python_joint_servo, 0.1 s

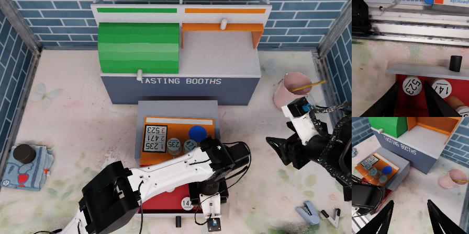R joints -7 57 62 -54 -31 -31, 266 -250 261, 63 44 -64, 58 -82 0, 66. L joints -63 129 106 -74 18 113, 134 -86 54, -33 -4 -94, -8 100 -1, 49. Camera 2 -4 867, 45 1 -89, 1 -100 -1
right.servo_j([-0.123, 0.991, 1.089, -0.946, -0.533, -0.533])
right.gripper.move(0.066)
left.servo_j([-1.108, 2.259, 1.857, -1.289, 0.320, 1.969])
left.gripper.move(0.049)

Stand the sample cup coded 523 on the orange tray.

right.gripper.move(0.067)
left.servo_j([-1.105, 2.270, 1.850, -1.283, 0.324, 1.972])
left.gripper.move(0.048)
